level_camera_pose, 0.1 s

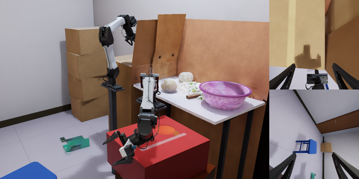R -103 580 868, -89 37 -26, -44 -85 29, 95. L 4 283 2017, 38 88 28, 63 -2 -78, 95. Camera 598, 0 32 95, 100 0 0
R474645467411537474456415529095 L501571754538588528563498422095

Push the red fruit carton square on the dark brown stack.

R475645466410535474458414530095
